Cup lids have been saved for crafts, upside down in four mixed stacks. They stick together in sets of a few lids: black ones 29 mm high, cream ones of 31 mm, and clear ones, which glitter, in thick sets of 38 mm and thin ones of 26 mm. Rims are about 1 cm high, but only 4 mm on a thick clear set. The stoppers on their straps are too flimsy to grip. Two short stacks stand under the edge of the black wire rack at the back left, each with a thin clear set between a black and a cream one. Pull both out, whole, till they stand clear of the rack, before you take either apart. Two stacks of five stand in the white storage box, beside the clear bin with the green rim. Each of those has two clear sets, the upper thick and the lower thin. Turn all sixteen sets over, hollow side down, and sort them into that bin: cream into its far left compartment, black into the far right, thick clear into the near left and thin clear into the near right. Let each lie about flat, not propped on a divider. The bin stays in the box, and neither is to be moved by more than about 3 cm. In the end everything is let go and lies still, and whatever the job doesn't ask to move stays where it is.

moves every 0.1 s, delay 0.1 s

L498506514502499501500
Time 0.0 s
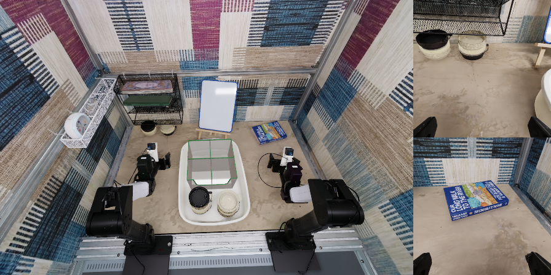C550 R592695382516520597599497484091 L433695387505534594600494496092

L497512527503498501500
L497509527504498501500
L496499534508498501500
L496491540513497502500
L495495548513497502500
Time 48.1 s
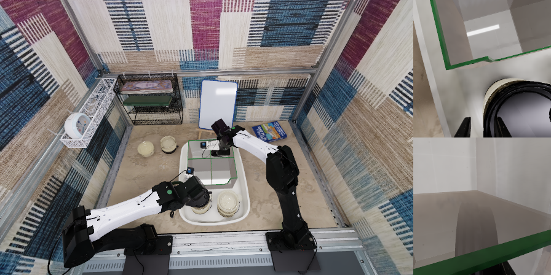C550 R517702393481592535499464593026 L475694331509586550598502479025

R500513497497500500490
R500505497
R500505497
R500505497
R501504497
R500504497
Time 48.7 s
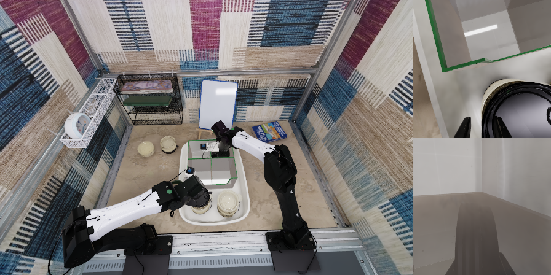C550 R517704393481592534499465594026 L476694332510586550598502478025

R500504497
R500504497
R500504497
R501504497
R500504497
R501502497
R501500497
R500500497498500500514 L500500500500500500475
R500500497498500500506 L500500500500500500476
R501500497 L500500500500500500491
R502499498
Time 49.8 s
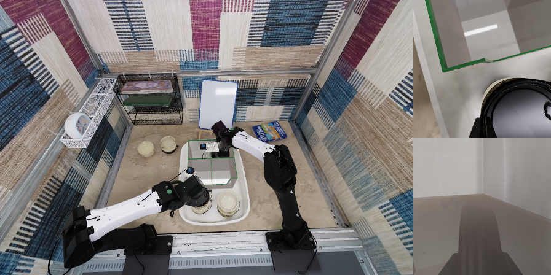C550 R516705393479592533499466594032 L475694332510586549598502478003

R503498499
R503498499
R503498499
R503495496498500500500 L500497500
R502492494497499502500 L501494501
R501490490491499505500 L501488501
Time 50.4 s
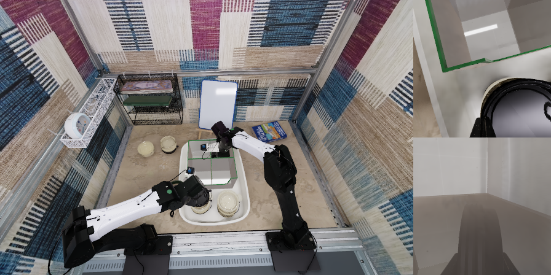C550 R517705392480593531499468595032 L475694332510586549598502478002

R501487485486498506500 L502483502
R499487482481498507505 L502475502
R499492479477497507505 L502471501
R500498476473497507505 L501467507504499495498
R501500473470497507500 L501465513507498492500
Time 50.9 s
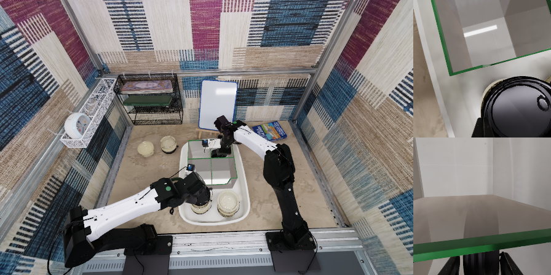C550 R517701390472595513501486599037 L477687333511586550598501478000

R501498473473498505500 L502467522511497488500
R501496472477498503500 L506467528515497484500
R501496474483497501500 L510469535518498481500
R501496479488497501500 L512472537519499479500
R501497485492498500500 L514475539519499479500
